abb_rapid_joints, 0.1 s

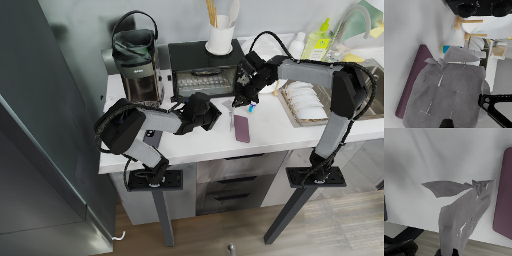R joints 42 96 77 -47 -16 50, 260 -12 157, 10 46 -88, -5 -88 -47, 8. L joints -49 65 23 15 -2 -86, 230 54 139, 60 -65 -46, 25 -40 88, 0. Camera -481 180 902, 64 -1 -77, -2 -100 0
T_ROB_R: MoveAbsJ [42.3,96.1,77.0,-47.4,-15.8,50.1], vmax, fine, tool0;
T_ROB_R: g_MoveTo 8.5;
T_ROB_L: MoveAbsJ [-49.0,65.2,22.5,15.0,-1.6,-85.8], vmax, fine, tool0;
T_ROB_L: g_MoveTo 0.0;

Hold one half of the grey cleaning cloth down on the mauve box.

T_ROB_R: g_MoveTo 4.0;
